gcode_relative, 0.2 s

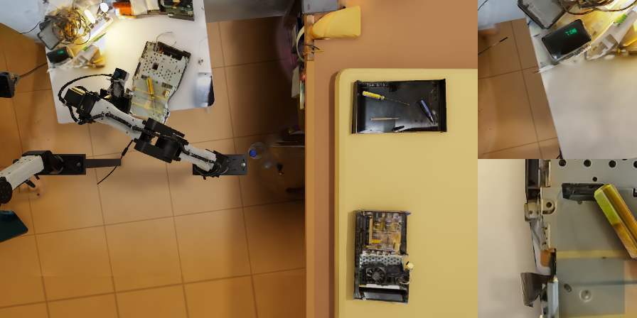R 245 16 101, 42 -18 -89, -34 -94 3, 27. L 269 310 270, 48 -4 -88, -9 -100 0, 31. Camera 24 -369 1300, 0 -1 -100, 0 -100 1

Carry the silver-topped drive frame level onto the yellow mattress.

T1 G91 G1 X2.6 Y-0.5 Z-14.9 A0.0 B0.0 C0.0 S28.3
T2 G91 G1 X0.0 Y0.0 Z0.0 A0.0 B0.0 C0.0 S31.7
